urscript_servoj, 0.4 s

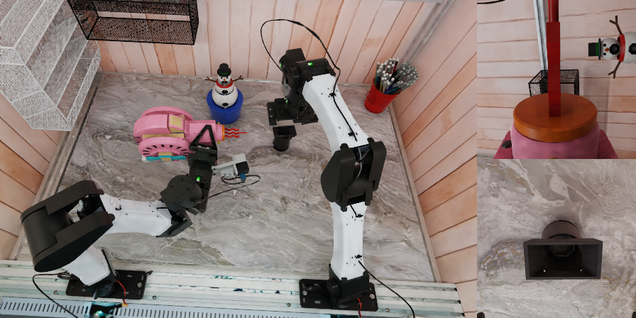R joints 17 128 129 -80 1 9, 452 -168 150, 18 4 -98, 15 -99 -1, 90. L joints -54 95 34 75 -48 105, 331 53 239, 98 -9 16, 17 6 -98, 60. Camera -91 -30 853, 50 1 -86, 4 -100 2
servoj([0.3046, 2.2353, 2.2569, -1.4019, 0.0234, 0.1510]) # right
rq_move(2) # right
servoj([-0.9511, 1.6575, 0.6019, 1.3138, -0.8448, 1.8392]) # left
rq_move(88) # left

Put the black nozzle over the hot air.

servoj([0.2935, 2.2225, 2.0608, -1.2029, 0.0238, 0.1268]) # right
rq_move(0) # right
rq_move(125) # left
